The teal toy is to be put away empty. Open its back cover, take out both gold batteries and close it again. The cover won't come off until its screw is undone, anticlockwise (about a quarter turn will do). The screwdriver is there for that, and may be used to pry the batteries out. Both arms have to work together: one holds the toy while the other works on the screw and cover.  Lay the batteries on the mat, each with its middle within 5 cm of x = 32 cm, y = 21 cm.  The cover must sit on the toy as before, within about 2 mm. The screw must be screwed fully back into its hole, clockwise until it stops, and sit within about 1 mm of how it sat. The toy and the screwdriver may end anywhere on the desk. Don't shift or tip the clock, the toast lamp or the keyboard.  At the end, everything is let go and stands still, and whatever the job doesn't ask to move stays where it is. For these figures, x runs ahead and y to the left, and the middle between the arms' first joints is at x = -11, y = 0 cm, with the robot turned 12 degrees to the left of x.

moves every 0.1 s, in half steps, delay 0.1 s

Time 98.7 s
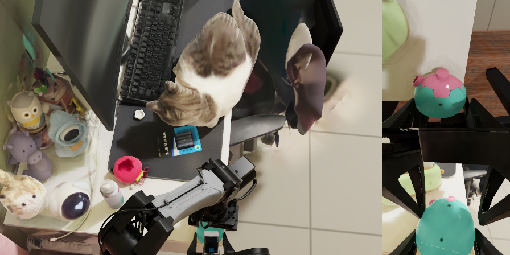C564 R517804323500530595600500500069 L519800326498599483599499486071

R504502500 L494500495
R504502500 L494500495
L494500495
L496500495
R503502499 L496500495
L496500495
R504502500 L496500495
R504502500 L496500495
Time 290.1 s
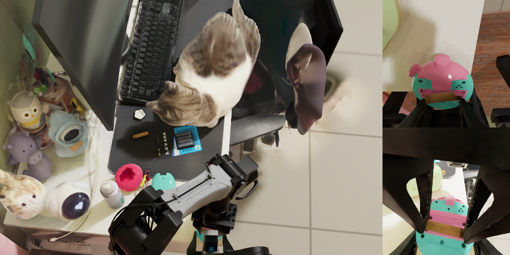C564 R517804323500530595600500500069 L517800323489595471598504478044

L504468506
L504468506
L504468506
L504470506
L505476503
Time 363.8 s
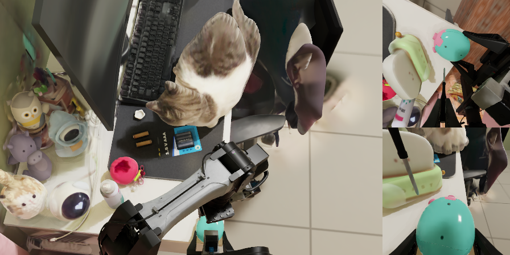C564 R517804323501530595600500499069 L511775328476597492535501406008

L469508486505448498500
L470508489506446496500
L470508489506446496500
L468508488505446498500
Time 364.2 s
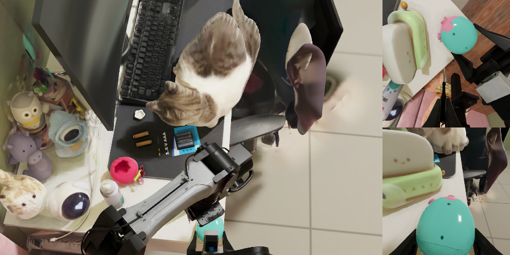C564 R517804323501530595600500499069 L505774326479597490556503417008

L469508491506448496500
L468512493506448496500
L463516497512448495500
L461518502515450492500
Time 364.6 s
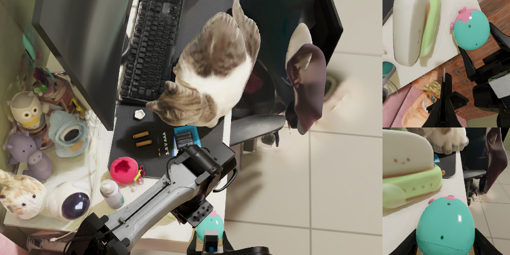C564 R517804323501530595600500499069 L499773324484598489574505433008

L461520507518452491500
L463520510519452489500
L466520514519452489500
L466522514517452489500
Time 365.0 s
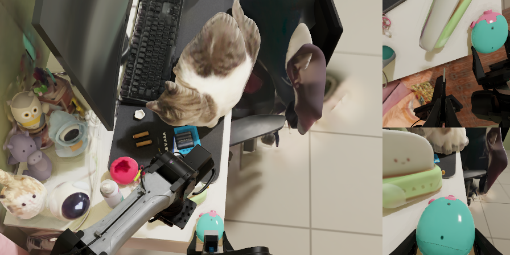C564 R517804323501530595600500499069 L491773324490599495588506453008

L466524519517454489500
L464526522518456487500
L463538542525462486500
L463550560531470487500
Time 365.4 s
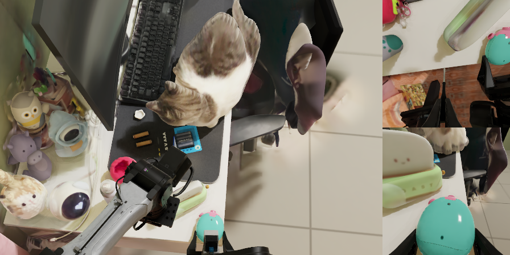C564 R517804323501530595600500499069 L483775326496600502597504474008

L480542553525480490500
L483542565530486490500
L479544577537488490500
L479540563531490491500
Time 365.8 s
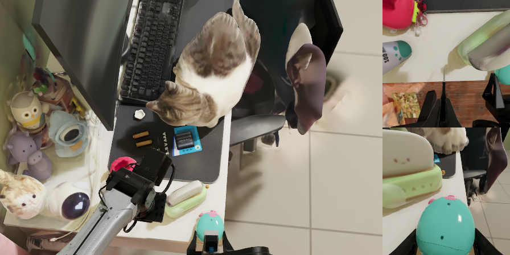C564 R517804323501530595600500499069 L478781331501599512599501486008

L488544541534494495500
L502548523540500496500
L504548513533502497500
L505534521525500499500
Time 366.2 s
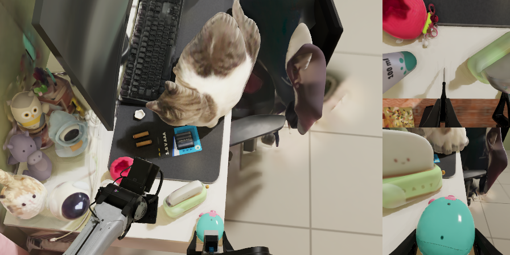C564 R517804323501530595600500499069 L474788333503597525599499490008

L510524525517498497500
L506532510510498498500
L502542492502498501500
L500544487499498502500
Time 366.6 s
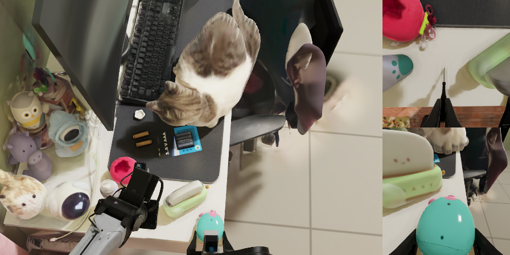C564 R517804323501530595600500499069 L475791334504595532599499489008

L498550481492498503500
L497558476487496503500
L496554478487496503500
L495558475485498503500
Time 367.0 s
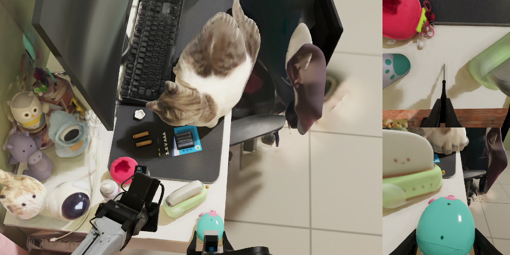C564 R517804323501530595600500499069 L475794333505594532599499489008

L495558475482498504500
L495558475482498504500
L495550475485498503500
L494548477486498502509
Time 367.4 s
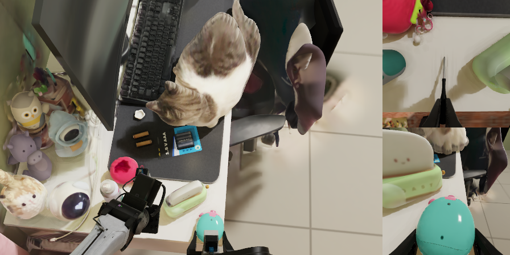C564 R517804323501530595600500499069 L475798332504596529599499489008

L495546479486498502500
L495548479485498503500
L496544482487498503500
L497540485487498503500
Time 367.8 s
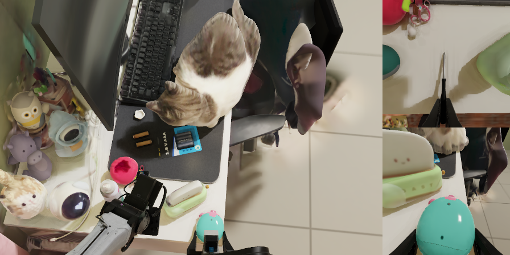C564 R517804323501530595600500499069 L475801331503597525599500489009

L498534486490498502500
L497528487493498501500
L497524489493498501500
L497522489
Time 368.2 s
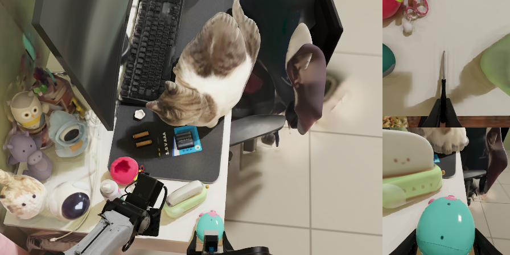C564 R517804323501530595600500499069 L475803330502597522599500489008

L497522489
L497522489
L497520489
L497514492
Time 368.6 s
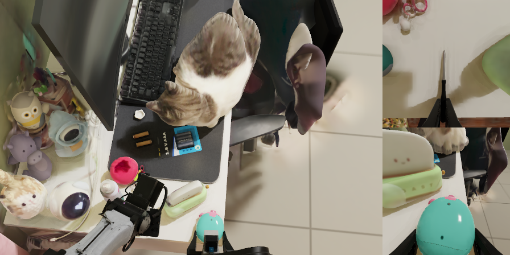C564 R517804323501530595600500499069 L475804330502598522599500489008

L496508494
L498504495
L497502496
hold
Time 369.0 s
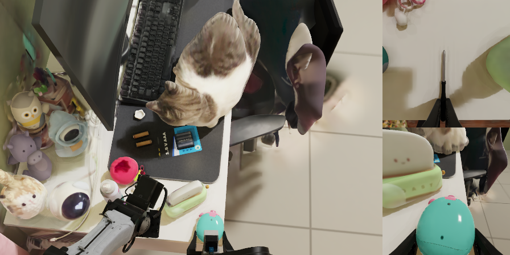C564 R517804323501530595600500499069 L475805329502598520599500490008

hold
R500502500499498497516 L499500497500500500520
R500502500499498497516 L498500499500500500520
R497502501499498497511 L499492502502500501511
R492500498 L496486503
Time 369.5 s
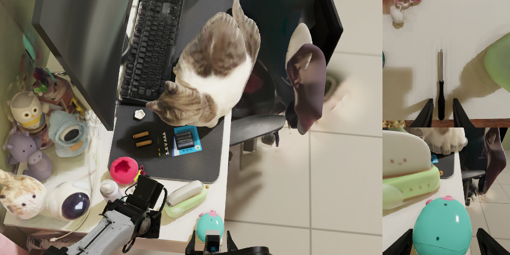C564 R518804324501530595600500499083 L475806329504598520599498490027

R492498498 L496472503
R492496498 L496456503
R490484493494496499500 L498428499
R490472488489494499500 L503404499509500500500
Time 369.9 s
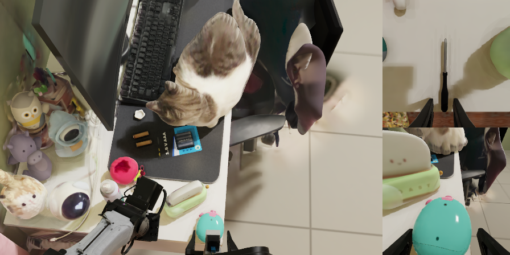C564 R518804323501530595600501498083 L474804326502599516600500490027

R490470488490492497500 L504416502510500498500
R493450487494486495500 L499416488
R492428485498482495500 L495416475
R494406481497478496500 L496400469
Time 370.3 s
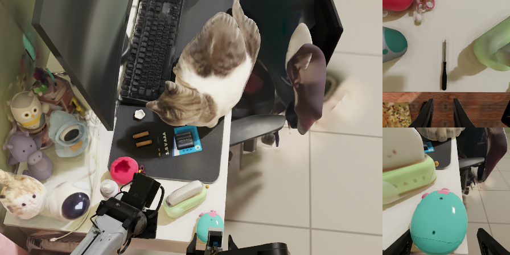C564 R519804321503544590600503496084 L474793325503598519600499491027

R496392482497478496500 L496390469
R504402488501480494500 L493406470
R505414494505482491500 L490426470
R499434502512484490500 L492454480
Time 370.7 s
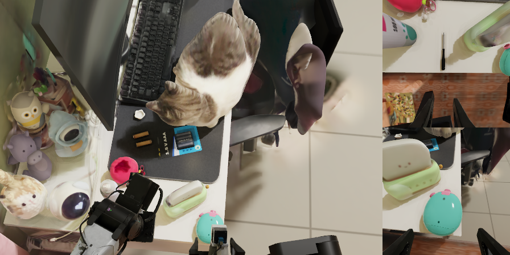C564 R519794316496555583600506501084 L474779320504598520600498491027

R492446507517486493500 L496470491
R486452511520488497500 L499476502
R480454512522488500500 L502476510507502499500
R476452512522488505500 L504476513509502500500
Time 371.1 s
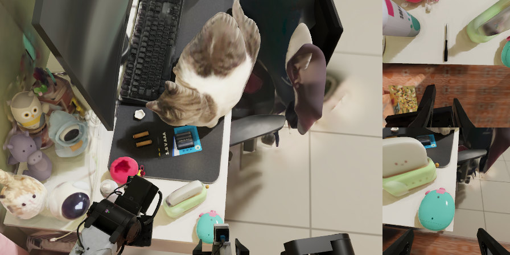C564 R522793315498559581600501502084 L473777317502599516600499491027

R476452512524488506500 L506476514510502498500
R478454513523490507500 L504480513510502498500
R483460516521492506500 L503488508507502499500
R489468517521494504500 L500494504
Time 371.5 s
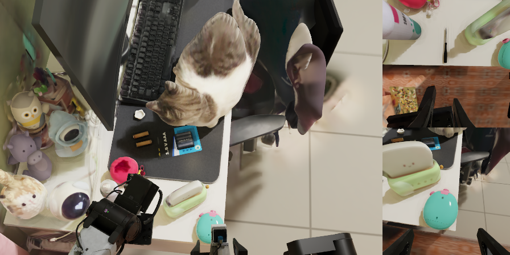C564 R520790315495557582600501505084 L473775318502598519600499491027

R493476514519496503500 L501496503
R495482511514498503500
R495488509510500503500
R497494505
